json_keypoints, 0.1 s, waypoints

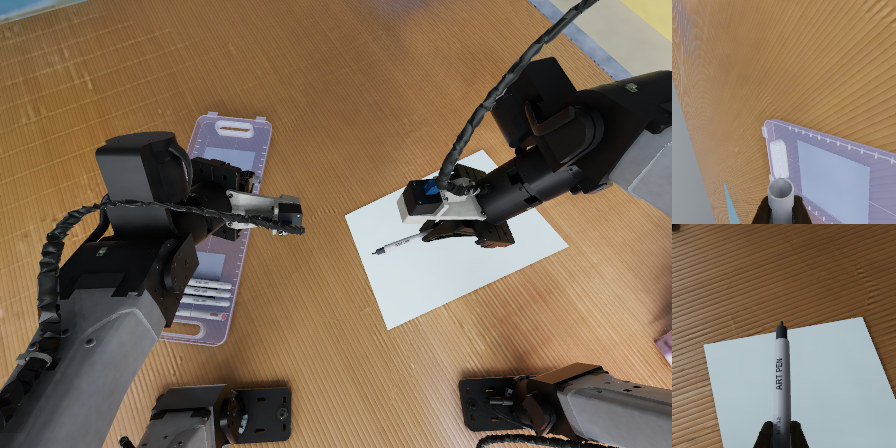R 231 -75 140, -10 53 -84, 99 13 -4, 11. L 327 183 130, 71 -29 -64, -61 18 -77, 11. Camera 87 67 560, 36 -3 -93, -4 -100 1
{"right": {"points": [243.3, -138.6, 241.3, 215.6, -76.8, 141.1, 246.0, -72.9, 139.8]}, "left": {"points": [241.7, 217.8, 206.7, 317.7, 186.3, 117.9, 337.0, 180.5, 142.0]}}

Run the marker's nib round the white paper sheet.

{"right": {"points": [248.1, -108.8, 240.3, 207.9, -82.1, 129.9, 225.3, -72.3, 127.8]}, "left": {"points": [235.5, 231.4, 212.2, 313.3, 200.5, 125.7, 326.1, 197.0, 140.7]}}
